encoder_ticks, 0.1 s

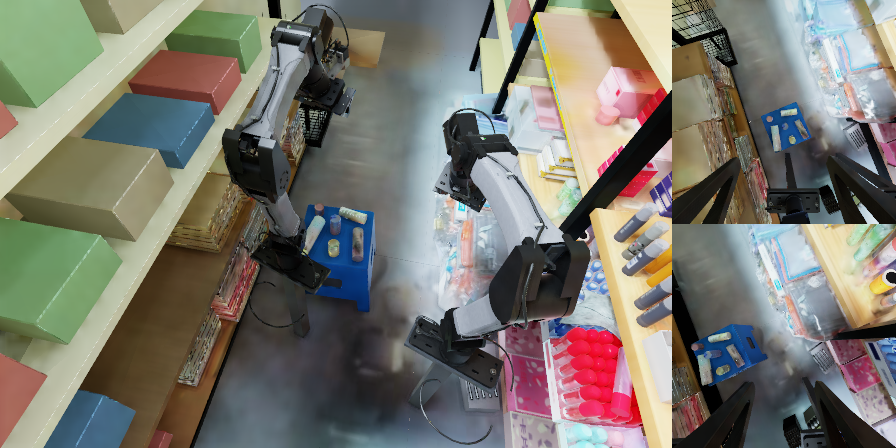R joints 37 75 75 -66 20 37, 265 -97 684, 49 -4 -87, -8 -100 0, 65. L joints 13 76 100 -84 8 10, 277 273 784, 50 -1 -87, 0 -100 2, 92. Camera -384 -143 1321, 53 31 -79, 52 -85 0
2470,2905,2902,1294,2272,2474,65,2192,2914,3181,1096,2133,2165,92

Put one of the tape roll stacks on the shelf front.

2525,2931,2853,1354,2314,2549,64,2192,2914,3181,1096,2133,2165,92
